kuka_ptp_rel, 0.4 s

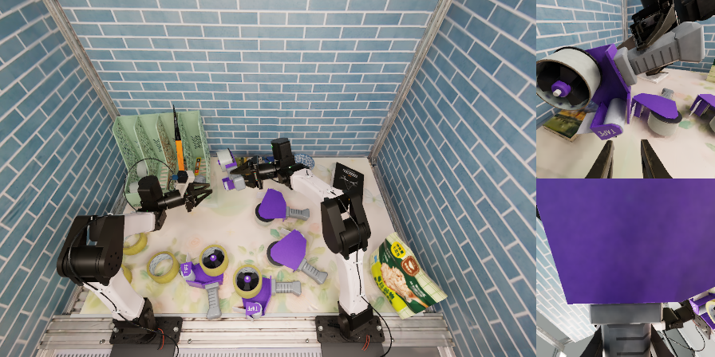R joints 24 122 97 -4 -67 83, 419 53 234, -7 98 -18, -34 -19 -92, 32. L joints 0 101 46 44 63 11, 404 153 184, 44 -89 -9, -90 -44 -2, 25. Camera -124 -48 880, 64 -1 -77, -1 -100 1

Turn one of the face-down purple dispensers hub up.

R: PTP_REL {A1 0.10, A2 -0.06, A3 -0.21, A4 0.82, A5 0.35, A6 0.63}
R: GRIP(0.3)
L: PTP_REL {A1 0.03, A2 0.33, A3 0.04, A4 0.62, A5 0.02, A6 -0.47}
L: GRIP(26.5)
